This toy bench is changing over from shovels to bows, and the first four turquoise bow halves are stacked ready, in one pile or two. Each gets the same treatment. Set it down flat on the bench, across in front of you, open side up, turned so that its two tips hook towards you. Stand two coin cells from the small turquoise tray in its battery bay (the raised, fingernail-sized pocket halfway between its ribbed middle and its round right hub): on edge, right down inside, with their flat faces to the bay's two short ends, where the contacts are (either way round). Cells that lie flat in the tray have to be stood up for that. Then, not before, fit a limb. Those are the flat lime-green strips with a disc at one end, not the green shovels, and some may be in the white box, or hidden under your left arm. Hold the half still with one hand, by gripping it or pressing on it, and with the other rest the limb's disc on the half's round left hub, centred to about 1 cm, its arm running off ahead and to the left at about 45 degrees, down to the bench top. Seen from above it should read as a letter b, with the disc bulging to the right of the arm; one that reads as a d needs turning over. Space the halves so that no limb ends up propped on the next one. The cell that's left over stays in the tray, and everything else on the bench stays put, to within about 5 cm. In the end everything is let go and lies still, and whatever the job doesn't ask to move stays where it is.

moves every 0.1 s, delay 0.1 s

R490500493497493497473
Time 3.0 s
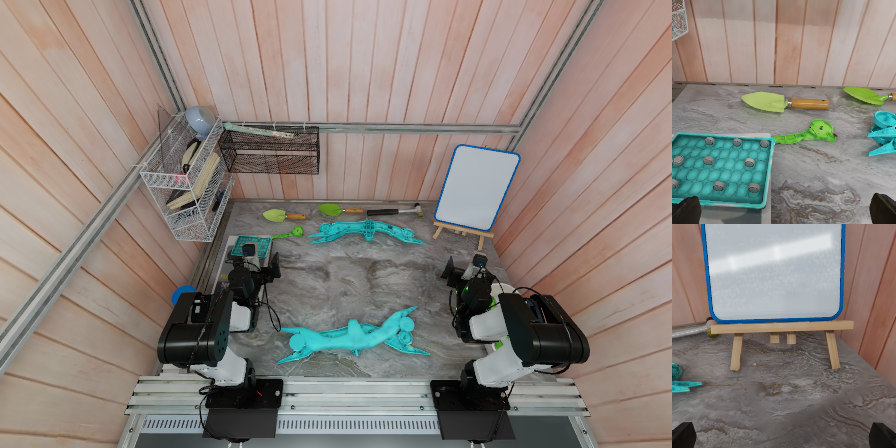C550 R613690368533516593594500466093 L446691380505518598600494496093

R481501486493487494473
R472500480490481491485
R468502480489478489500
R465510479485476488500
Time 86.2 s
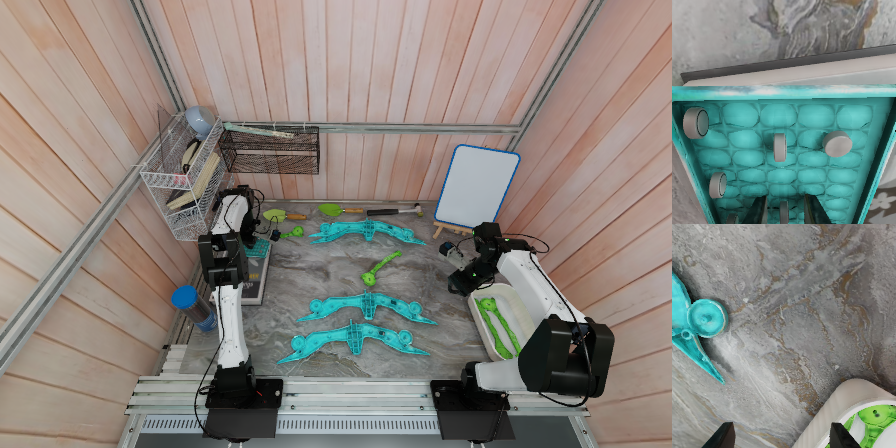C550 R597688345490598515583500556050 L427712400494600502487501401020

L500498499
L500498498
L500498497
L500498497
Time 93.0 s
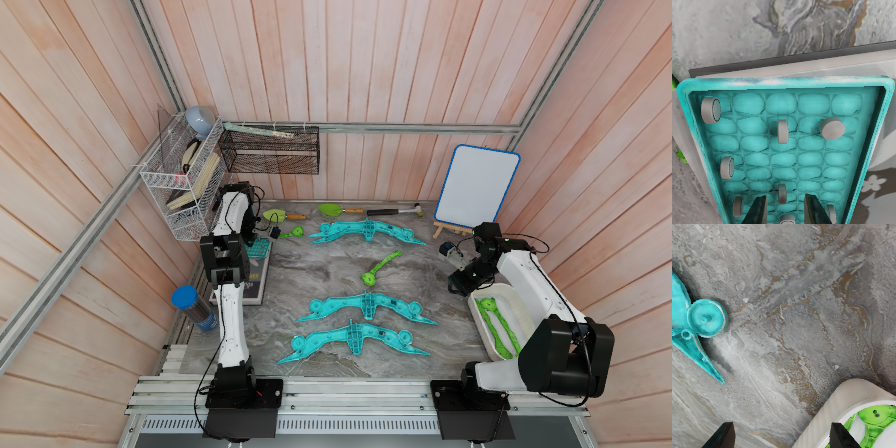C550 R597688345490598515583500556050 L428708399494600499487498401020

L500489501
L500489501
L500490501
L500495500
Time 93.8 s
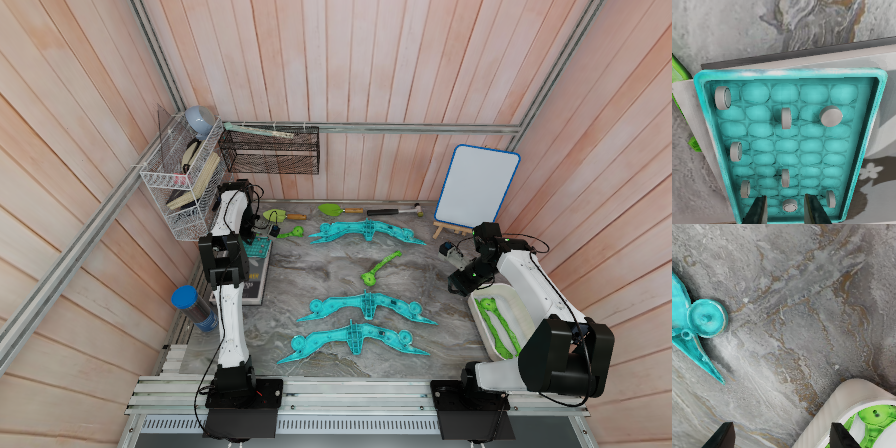C550 R597688345490598515583500556050 L428706400494600502486501401020

L499504500
L498507500
L498510500
L498510500
L499507501
L499505502
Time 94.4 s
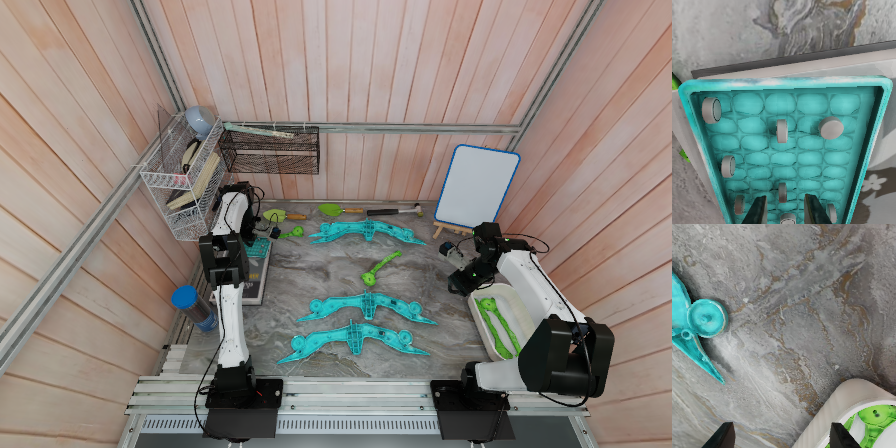C550 R597688345490598515583500556050 L428709399494600500486499401020

L499505502
L499505502
L499506501
L499504501
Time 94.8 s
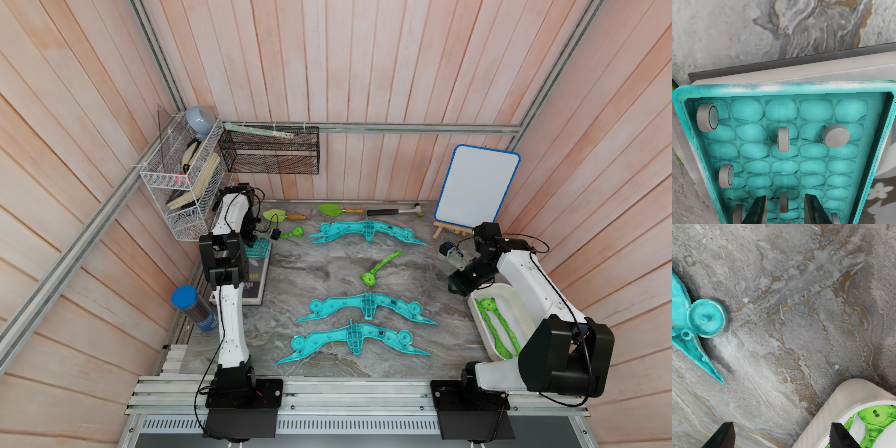C550 R597688345490598515583500556050 L428710400494600501486500401020

L499503501
hold
hold
hold
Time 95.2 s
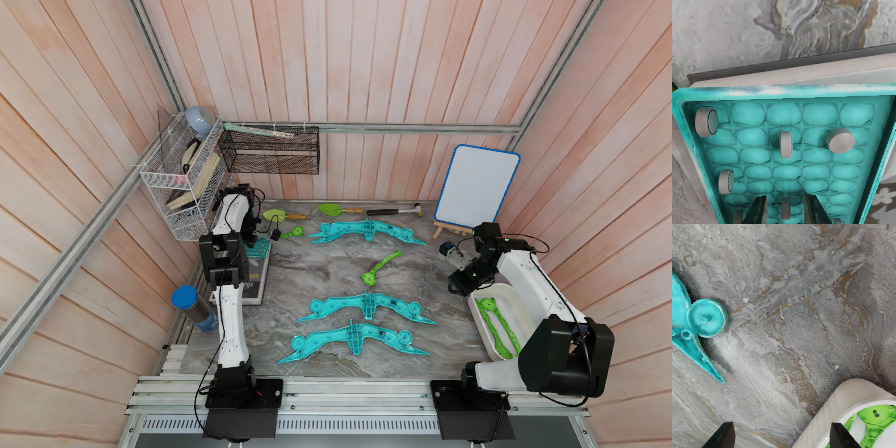C550 R597688345490598515583500556050 L428711400494600501486500401020

hold
L498501500
L497500500
L498500500
L498500500
L498500500
L498500500
L498500500
L498500500
hold
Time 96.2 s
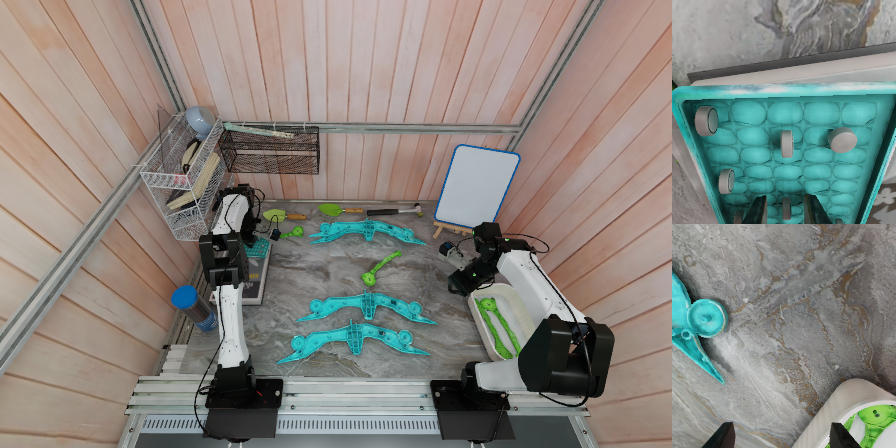C550 R597688345490598515583500556050 L427711400494600502486501401020

hold
hold
hold
L500500500500500500488
L500500500500500500488
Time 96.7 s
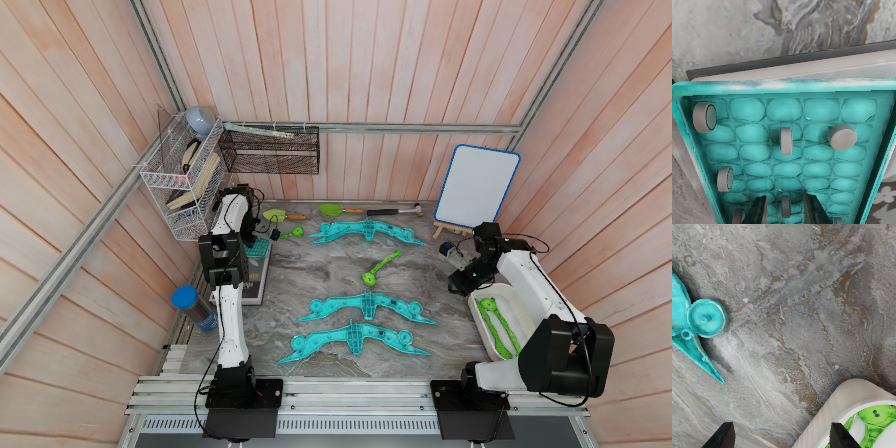C550 R597688345490598515583500556050 L427711400494600502486501401015

L500500500500500500494
hold
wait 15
L500500500500500500508
L500500500500500500508
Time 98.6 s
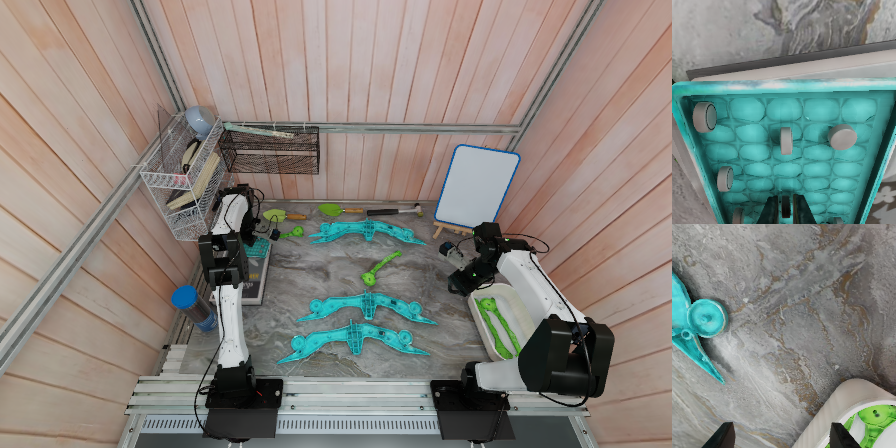C550 R597688345490598515583500556050 L427711400494600502486501401011

L500500500500500500505
hold
hold
hold
L500500500500500500489
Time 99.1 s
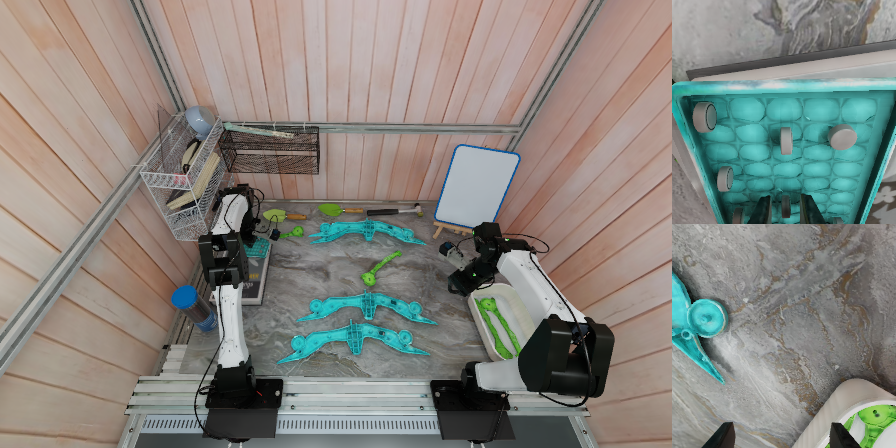C550 R597688345490598515583500556050 L427711400494600502486501401016

L500500500500500500489
hold
hold
hold
